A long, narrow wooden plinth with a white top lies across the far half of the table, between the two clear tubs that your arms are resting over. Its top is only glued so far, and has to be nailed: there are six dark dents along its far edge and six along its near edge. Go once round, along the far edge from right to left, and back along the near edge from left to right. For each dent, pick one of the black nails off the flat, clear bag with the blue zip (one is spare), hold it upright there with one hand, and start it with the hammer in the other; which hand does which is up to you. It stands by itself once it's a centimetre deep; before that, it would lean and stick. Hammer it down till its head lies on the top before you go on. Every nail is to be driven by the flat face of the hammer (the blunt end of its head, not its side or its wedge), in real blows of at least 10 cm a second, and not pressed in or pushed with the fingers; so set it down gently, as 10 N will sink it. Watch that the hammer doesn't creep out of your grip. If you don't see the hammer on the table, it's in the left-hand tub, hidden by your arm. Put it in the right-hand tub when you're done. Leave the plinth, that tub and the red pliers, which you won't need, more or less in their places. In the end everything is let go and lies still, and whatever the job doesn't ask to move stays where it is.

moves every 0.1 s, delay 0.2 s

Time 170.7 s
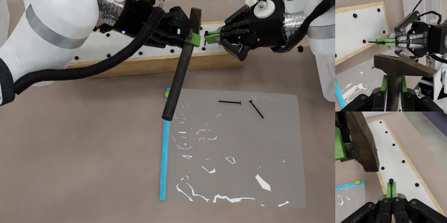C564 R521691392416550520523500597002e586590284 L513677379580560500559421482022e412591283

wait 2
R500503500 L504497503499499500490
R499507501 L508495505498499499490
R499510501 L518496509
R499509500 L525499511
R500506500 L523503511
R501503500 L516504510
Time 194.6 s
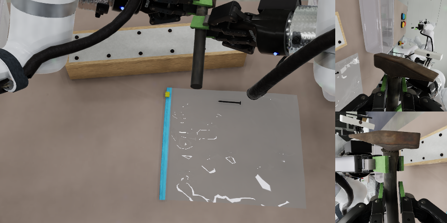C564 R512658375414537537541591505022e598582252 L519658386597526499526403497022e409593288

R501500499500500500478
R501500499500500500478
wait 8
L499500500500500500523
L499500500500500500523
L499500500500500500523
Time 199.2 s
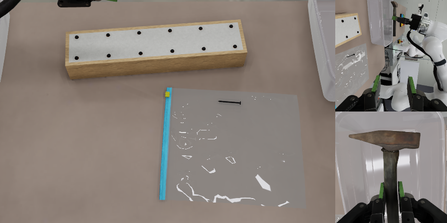C564 R609692406499597525600502497022e599587280 L480645386597526499526403497045e398586275

R500549500
R500533500
R500514500
R501510499
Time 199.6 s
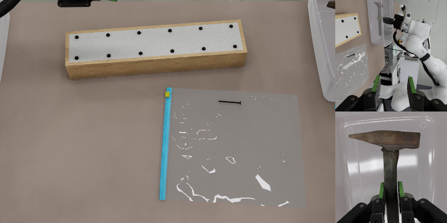C564 R609710406499597525600502497022e599591288 L480645386597526499526403497045e398586275

R500508499
R500506499
hold
hold
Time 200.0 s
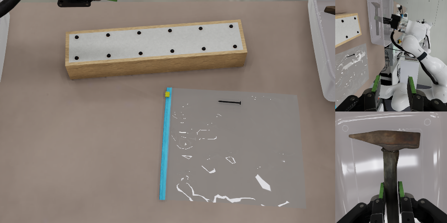C564 R609714406499597525600502497022e599592290 L480645386597526499526403497045e398586275

hold
hold
R500500499500500500523
R500500499500500500523
R500500499500500500523
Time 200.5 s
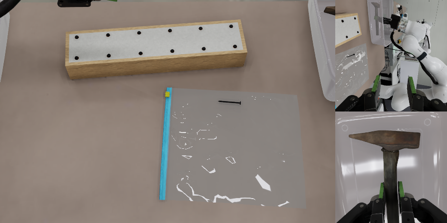C564 R610714406498597525600502498022e599592290 L480645386597526499526403497045e398586275

R500502498500500500515
R500502499500500500507
hold
hold
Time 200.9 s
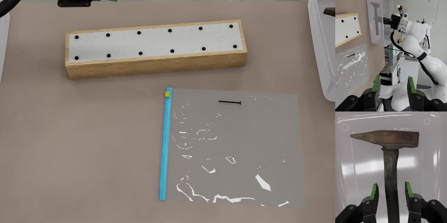C564 R610714405499597526600502498045e599592289 L480645386597526499526403497045e398586275

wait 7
R500487500
R500474500
R500454498
R501445497
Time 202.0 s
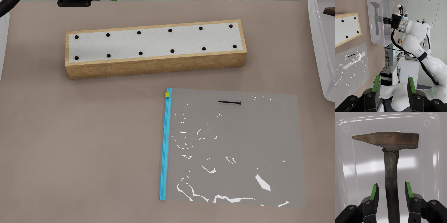C564 R609709406498596526600503498045e599590287 L480645386597526499526403497045e398586276

R500442495
R500444493
R501448485
R501449478
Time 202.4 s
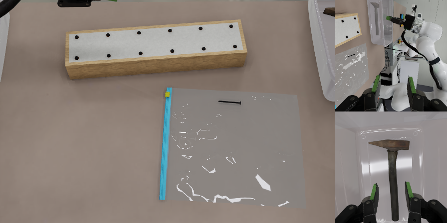C564 R609686405498597526600503498045e600586275 L480645386597526499526403497045e398586276

R501457474
R501465475
R501480482
R501488488
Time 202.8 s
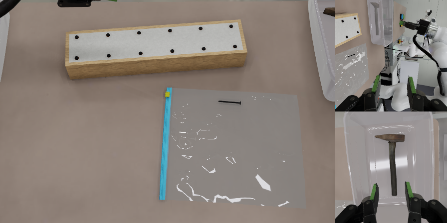C564 R609666396498597526600503498045e600583263 L480645386597526499526403497045e398586276

R501496495
R501499498
hold
hold
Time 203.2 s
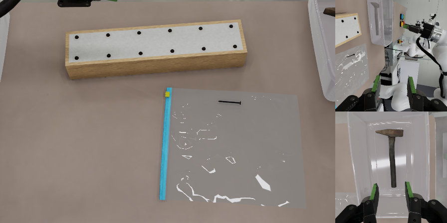C564 R609663393498597526600503498045e600582258 L480645386597526499526403497045e398586276

hold
hold
hold
hold
hold
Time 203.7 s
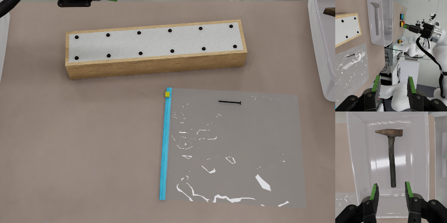C564 R610663393498597526600502498045e600582258 L480645386597526499526403497045e398586276

hold
hold
hold
hold
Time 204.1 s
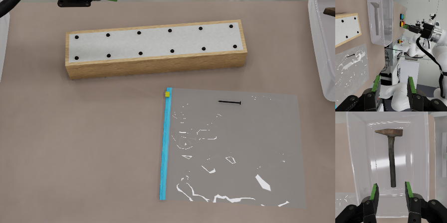C564 R610663393498597526600502498045e600582258 L480645386597526499526403497045e398586276

hold
hold
hold
hold
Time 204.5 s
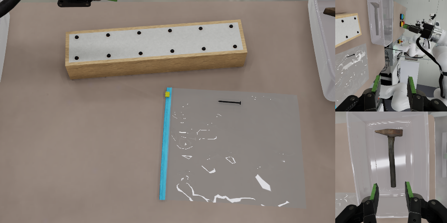C564 R610663393498597526600502498045e600582258 L480645386597526499526403497045e398586276

done
